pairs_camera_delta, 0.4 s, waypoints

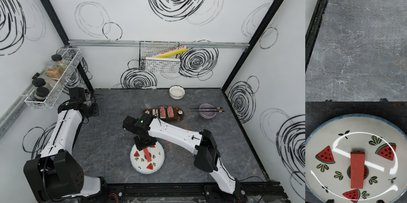R -40 241 700, -4 64 77, 92 -28 27, 44. L -345 57 739, -16 11 98, 96 -19 18, 47. Camera 800, 1 -64 -77

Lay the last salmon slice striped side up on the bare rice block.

R: position x=+3 y=+3 z=+2 rotation rx=+0.1 ry=+0.6 rz=+0.2 grip=-1 | L: position x=+0 y=-2 z=+0 rotation rx=+0.3 ry=+0.4 rz=+0.2 grip=-1
